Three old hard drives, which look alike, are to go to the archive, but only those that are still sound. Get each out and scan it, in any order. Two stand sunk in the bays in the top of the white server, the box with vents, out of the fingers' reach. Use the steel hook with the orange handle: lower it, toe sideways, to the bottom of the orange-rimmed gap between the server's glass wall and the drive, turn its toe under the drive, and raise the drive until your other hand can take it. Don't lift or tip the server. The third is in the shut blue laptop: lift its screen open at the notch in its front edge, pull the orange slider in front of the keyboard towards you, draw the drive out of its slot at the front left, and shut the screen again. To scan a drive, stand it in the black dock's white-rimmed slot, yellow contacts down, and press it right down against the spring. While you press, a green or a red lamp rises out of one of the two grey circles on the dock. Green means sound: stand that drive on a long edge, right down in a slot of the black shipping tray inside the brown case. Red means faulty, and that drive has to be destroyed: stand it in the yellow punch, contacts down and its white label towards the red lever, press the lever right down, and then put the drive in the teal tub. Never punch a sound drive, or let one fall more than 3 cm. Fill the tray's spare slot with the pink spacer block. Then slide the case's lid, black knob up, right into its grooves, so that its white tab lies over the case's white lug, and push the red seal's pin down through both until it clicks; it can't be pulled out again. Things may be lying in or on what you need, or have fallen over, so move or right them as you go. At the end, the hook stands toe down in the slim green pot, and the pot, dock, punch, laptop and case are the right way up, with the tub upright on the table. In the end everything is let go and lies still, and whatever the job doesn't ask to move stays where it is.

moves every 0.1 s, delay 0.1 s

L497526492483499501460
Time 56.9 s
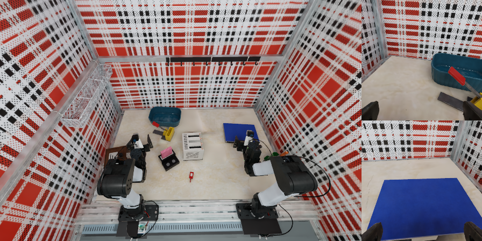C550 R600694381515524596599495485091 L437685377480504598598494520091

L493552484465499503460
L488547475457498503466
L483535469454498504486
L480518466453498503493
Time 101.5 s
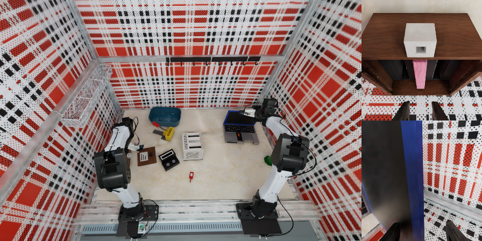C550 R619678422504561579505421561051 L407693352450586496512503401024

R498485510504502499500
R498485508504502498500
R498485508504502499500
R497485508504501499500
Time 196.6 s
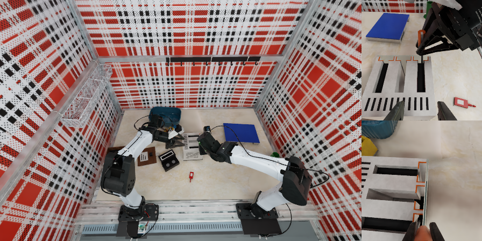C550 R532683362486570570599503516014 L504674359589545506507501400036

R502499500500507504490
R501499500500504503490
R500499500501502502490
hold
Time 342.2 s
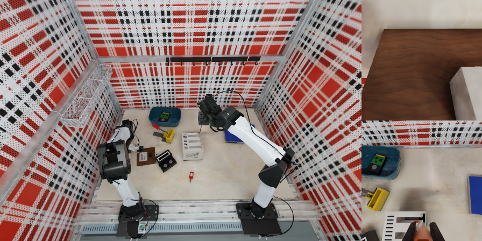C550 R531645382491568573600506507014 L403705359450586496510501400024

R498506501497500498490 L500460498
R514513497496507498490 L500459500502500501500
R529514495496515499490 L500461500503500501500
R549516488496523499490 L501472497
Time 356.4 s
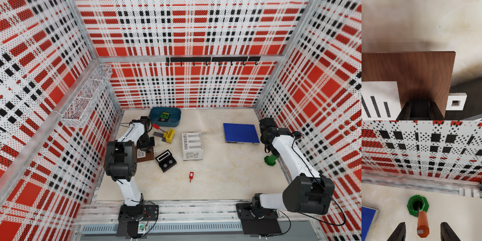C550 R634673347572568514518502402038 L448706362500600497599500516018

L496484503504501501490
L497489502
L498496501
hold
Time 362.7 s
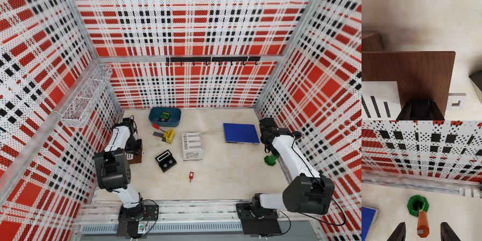C550 R634673347572568514518502402038 L431700355499600501599501511018

L506500500
L510499501500501497490
L509499501500501497490
L508499500500501497490
L507499500500501497490
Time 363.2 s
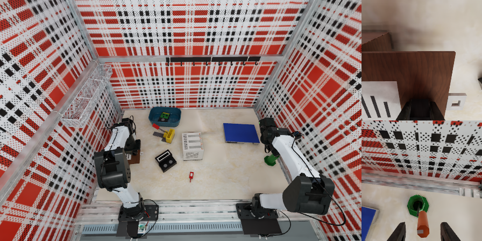C550 R634673347572568514518502402038 L429700355496600500599504511018

L505499500
L504499501
L504499501
L504499501
L503499501501500498514
L503499501501500498512
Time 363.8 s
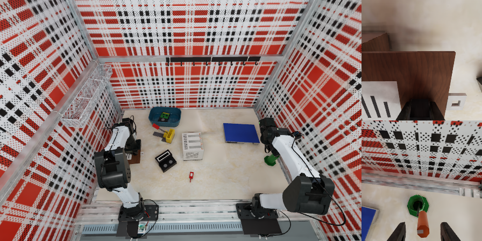C550 R634673347572568514518502402038 L430700355497600500599503511018

L503499501501500498511
hold
L497499500
L497500500
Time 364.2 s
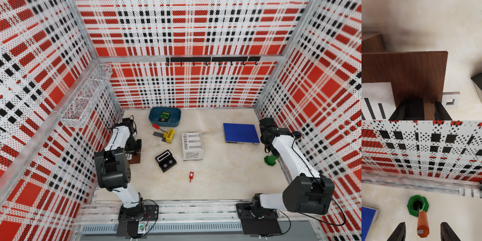C550 R634673347572568514518502402038 L431700356500600501599500511029

L492500499499501503500
L487500498499502503500
L481500497499502503500
L476500497499502503500
L470500496499501503500
L467500496499502503500
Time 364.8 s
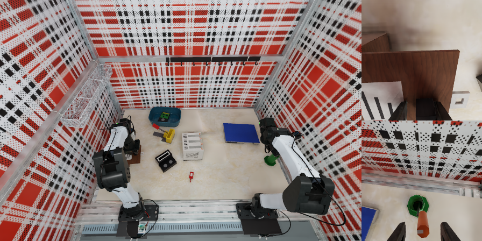C550 R634673347572568514518502402038 L428700355500600501600500510029

L464500496498502503500
L464501495498502503500
L465501495498501503500
L467501494498501502500
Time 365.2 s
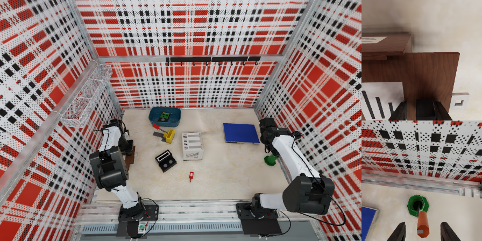C550 R634673347572568514518502402038 L418700354499600502599500511029

L472501496498501502500
L477501496498502502500
L482502496498502502500
L483502496498501502500
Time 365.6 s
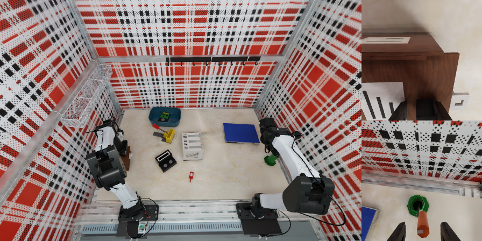C550 R634673347572568514518502402038 L411700354499600502599501511029

L486502496498500502500
L489501497498500502500
L492501497498500502500
L493501498498500502500
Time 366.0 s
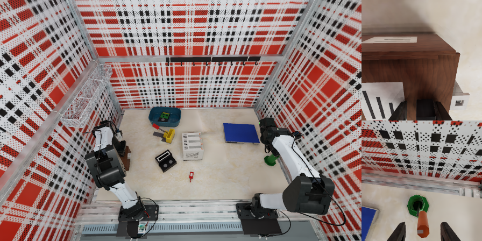C550 R633673347572568514518502402038 L409700353499600502599501511029

L500497493496501501500
L507493489493501500500
L507481491495501500500
L505470495497500501500
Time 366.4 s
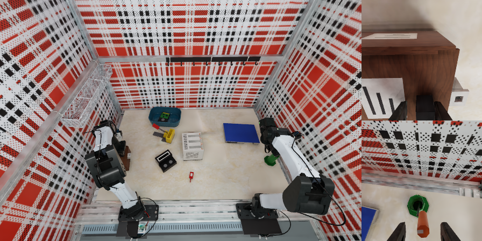C550 R633673347572568514518502402038 L410699352499600500599501511029

L501467500500500502500
L500468502501499502500
L501480498
L502489495
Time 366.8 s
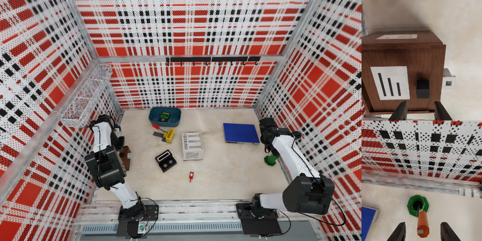C550 R633673347572568514518502402038 L409690354498600501599502510029

L502496494
L502497495
L501497497
L501497497
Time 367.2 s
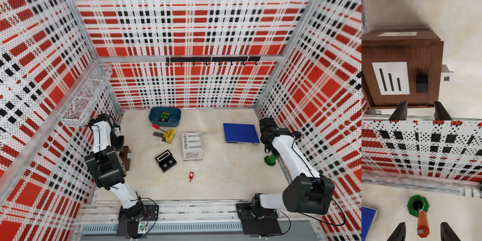C550 R633673347572568514518502402038 L410688354498600501599502510029

L500497498
L500497499
L500497500
L500497500
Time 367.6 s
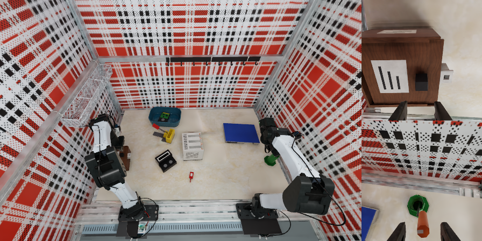C550 R633673347572568514518502402038 L410688353498600499599502511029

L500497500
L499497500
L499498500
hold
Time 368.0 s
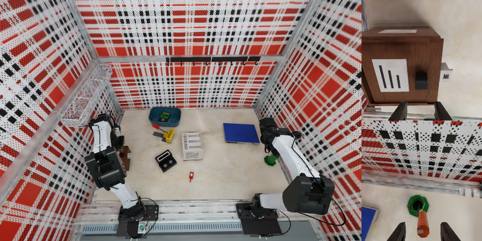C550 R633673347572568514518502402038 L410688353498600500599502511029

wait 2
L498510503502500500500
L496519506504500500500
L497529504502500500500
L498533501501500499500
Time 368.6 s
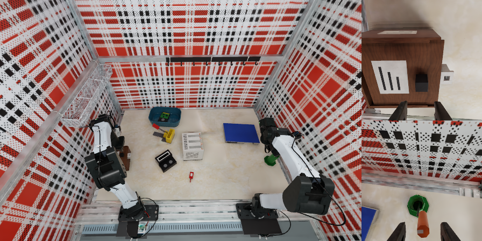C550 R633673347572568514518502402038 L410690353497600500599503511029

L498526502
L498523501500500499500
L498521500
L498519498
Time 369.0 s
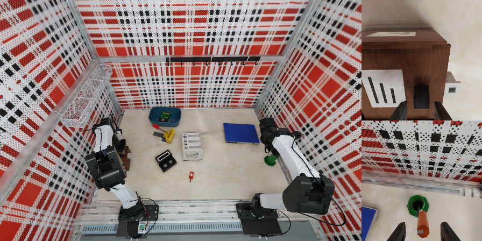C550 R633673347572568514518502402038 L410696353497600501599503511029

L496516497499500498500
L492512498
L490510499
L490510499
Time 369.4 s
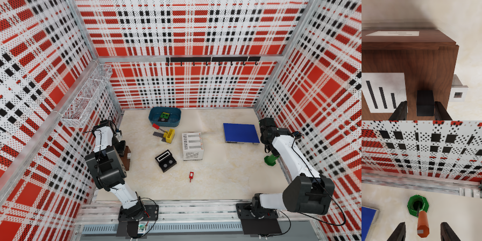C550 R633673347572568514518502402038 L409698352497600501599503512029

L492510500498502498500
L492510500
L489510500498500499500
L489510500
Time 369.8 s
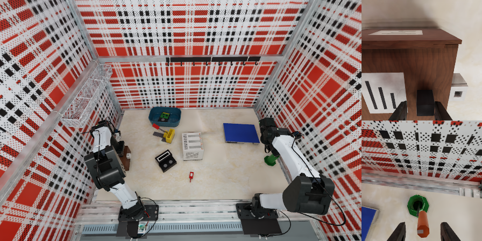C550 R633673347572568514518502402038 L408698352499600501599501511029

L489510500
L489510500
L489509500
L489509500
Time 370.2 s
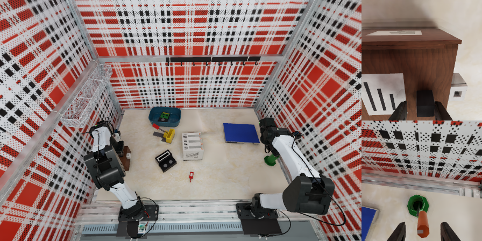C550 R633673347572568514518502402038 L408698352501600501599498511030

L490506500
L490504500500500504500
L491503501500500504500
L492502501500500503500
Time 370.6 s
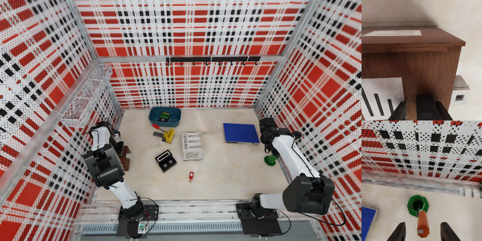C550 R633673347572568514518502402038 L407700351502600500599498511030

L495502501
L498501501
hold
hold
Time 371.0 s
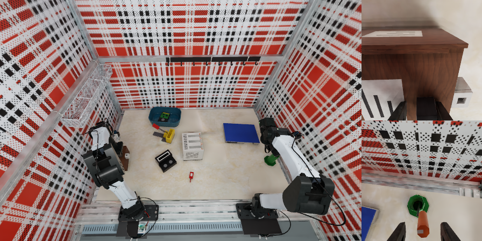C550 R633673347572568514518502402038 L405700351500600499599500511030

hold
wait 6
L505494498499500499500
L509488496497500498500
L508478497498500499500
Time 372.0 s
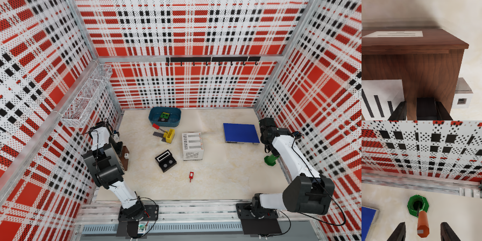C550 R633673347572568514518502402038 L405700351499600499599501511030

L508468499499500499500
L508466501500500499500
L507468502501500499500
L511478499
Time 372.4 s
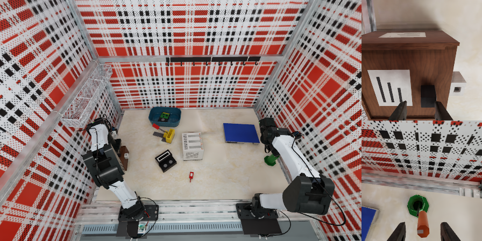C550 R633673347572568514518502402038 L403693354495600501599505511030

L518488493498500494500
L527496487498499494500
L534498485500498495500
L550501475501499496500
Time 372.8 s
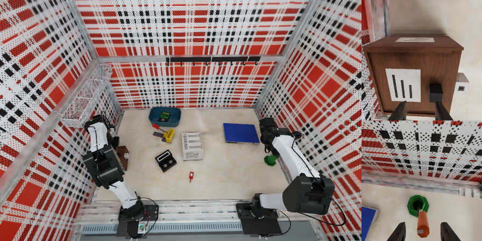C550 R633673347572568514518502402038 L401691354491600501599509512030

L563501471503500497500
L574503467504501498500
L578505465505501498500
L579510465506500498515
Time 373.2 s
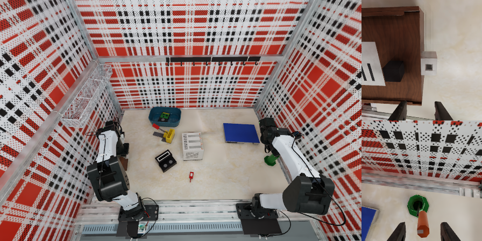C550 R633673347572568514518502402038 L418694345488599503599512509030

L578512465507499498515
L578514468508499497508
L578516471510499496500
L580517476510501494500
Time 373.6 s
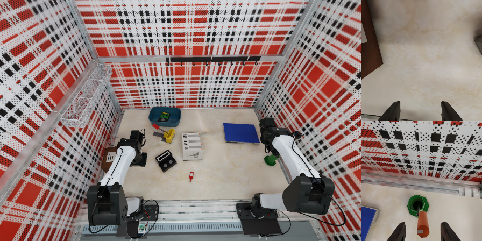C550 R633673347572568514518502402038 L439697336485598511599515503044

L581518479510502492500
L581518484508502491500
L580518486507502490500
L579519489505502490500
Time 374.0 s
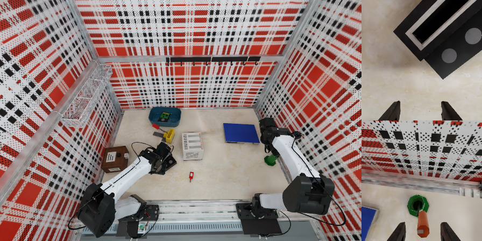C550 R633673347572568514518502402038 L465703331489596526599513492044

L578518489504502490500
L576516490503503491500
L577511491502504490500
L571506494502504490500
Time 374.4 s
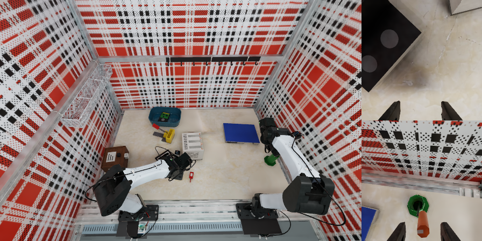C550 R633673347572568514518502402038 L492711329497594533598509483044

L563504494500503492500
L546503492499502494500
L535502491497502496500
L518501489496502498500
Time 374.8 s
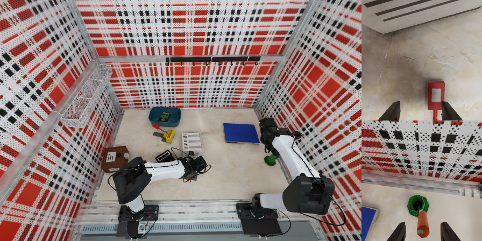C550 R633673347572568514518502402038 L511713331505593537598503479044

L509500488496502499500
L504500487496502500500
L502500486495502500500
L502500485495502501500
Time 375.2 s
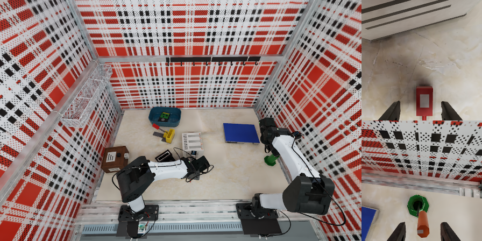C550 R633673347572568514518502402038 L514714332506592538598502479044

L501500485495502501500
L501500486495501501500
L499501490495501501500
L499501493496500500500
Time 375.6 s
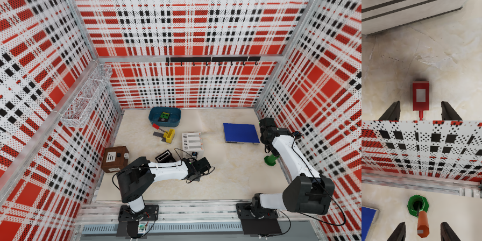C550 R633673347572568514518502402038 L514713329506593537598502478044

L499500496
L499500498
hold
hold
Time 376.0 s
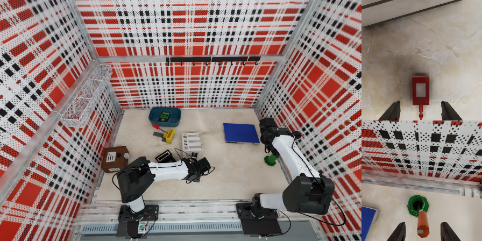C550 R633673347572568514518502402038 L514714328506594534598502478044

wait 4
L503506505
L505514509501501498500
L504519509501501499500
L500525507500500501500
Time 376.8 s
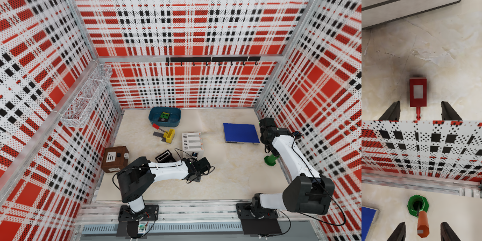C550 R633673347572568514518502402038 L515714329508594534598500478044

L496522503
L496516502
L497510502
L497509501
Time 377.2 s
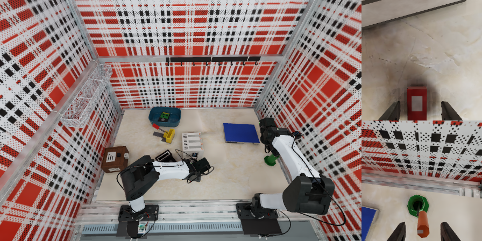C550 R633673347572568514518502402038 L516718330508594534598500479044

L496510501
L496510500499501503500
L495509500499501502460
L496506499499501502460
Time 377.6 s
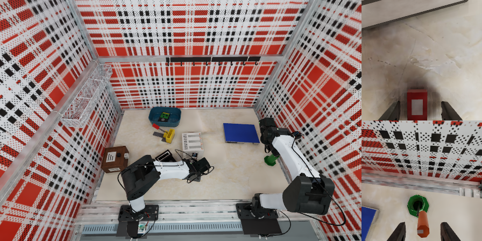C550 R633673347572568514518502402038 L515719330507594534598500479034

L498503500500501501477
L498502500499500501481
L498502500499500500481
L498502500499500500481
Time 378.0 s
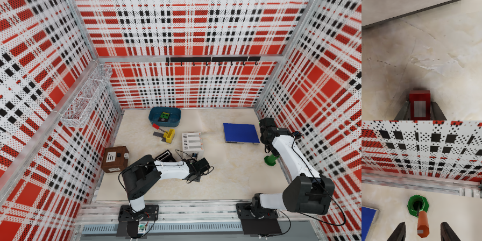C550 R633673347572568514518502402038 L515720330507594534597501478021

L496492498499500502490
L493483496498500503490
L495475498499499502490
L501467500500500499490
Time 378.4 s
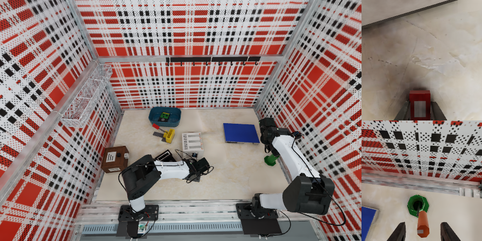C550 R633673347572568514518502402038 L514719330505594533597503478021

L506469502502500497490
L506474502502500496490
L503482501
L503485501
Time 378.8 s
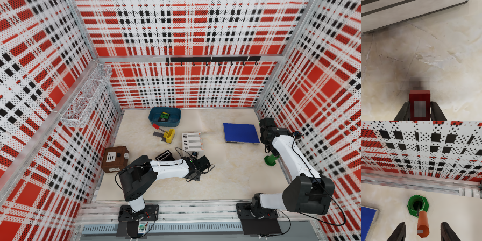C550 R633673347572568514518502402038 L514715330505594533597503478021

L504485501
L504485501502500497490
L505486502502500497490
L504490501
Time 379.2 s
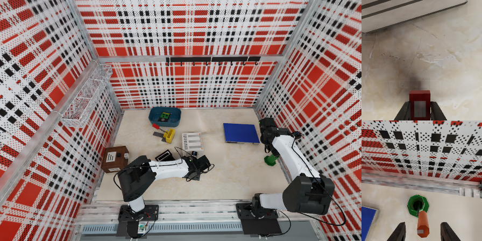C550 R633673347572568514518502402038 L514713330505594533597502478021

L503496501
hold
hold
hold
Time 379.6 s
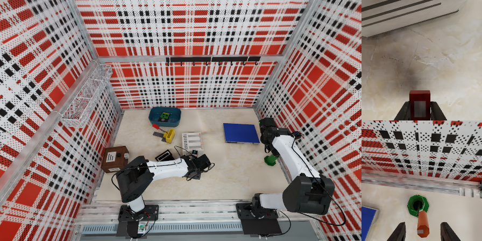C550 R633673347572568514518502402038 L515711330507594534597501478021

hold
L489501498500498501490
L478502496500496501490
L458503490499494502490
L442505487498491503490
L429506485498489503490
L423507484497488503490
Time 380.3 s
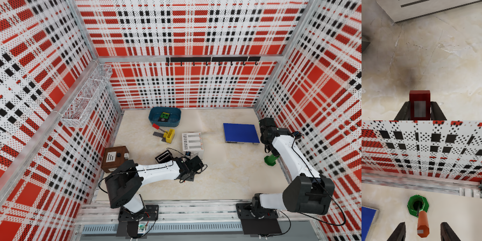C550 R633673347572568514518502402038 L503711327505594534598501482021

L421508485497488503490
L423508487497489503490
L428507496499489502490
L432507503499489501490
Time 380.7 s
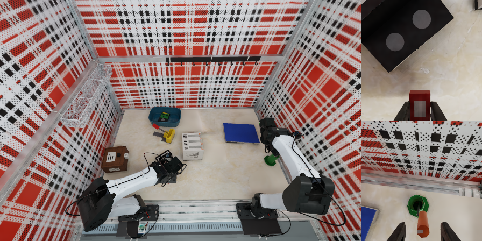C550 R633673347572568514518502402038 L481710325501594535600500497021

L433507518500486500490
L435507528501485501490
L446510532500487501490
L459512534501491500490
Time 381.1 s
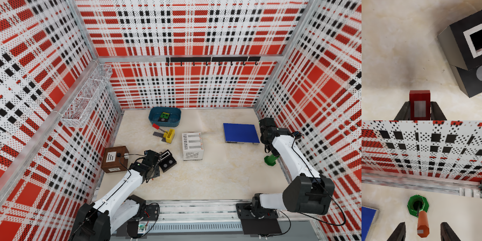C550 R633673347572568514518502402038 L454710331491593536597500525021

L480519524500498499490
L494522515501502499490
L503521507501505499490
L504523499499504499490
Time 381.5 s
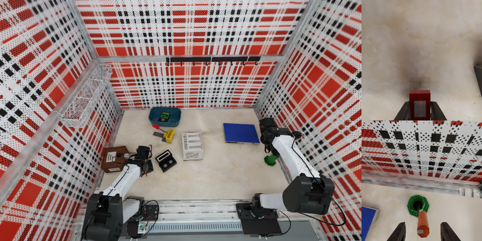C550 R633673347572568514518502402038 L445715337487594533594502533021

L503516499499503499490
L503510501
L503507502
L503507500
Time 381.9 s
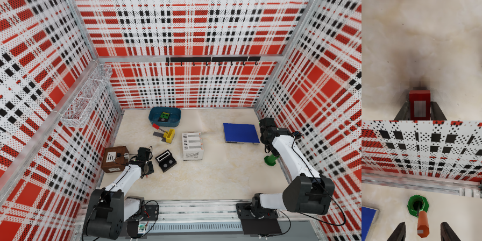C550 R633673347572568514518502402038 L445718337487594532595502531021

L503507499
L503506498
L502504499500501499530
L501502500500500499530
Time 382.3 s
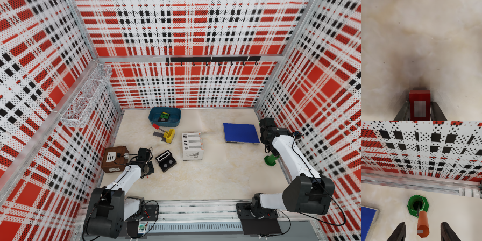C550 R633673347572568514518502402038 L446720337488594532595501530023

L500501500500500499524
hold
hold
hold
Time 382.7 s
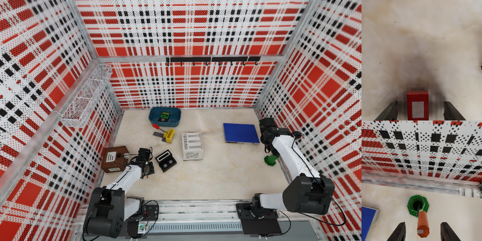C550 R633673347572568514518502402038 L446720337489594533596500529049

L500492491498499501500
L500483483496499501500
L502474486498499501500
L503468494502499501500
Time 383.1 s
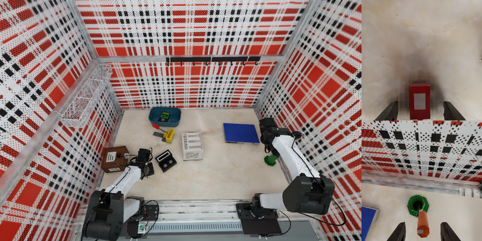C550 R633673347572568514518502402038 L446718334490594531596501529049

L501476498
L498487497
L497494496498497501500
L497495498
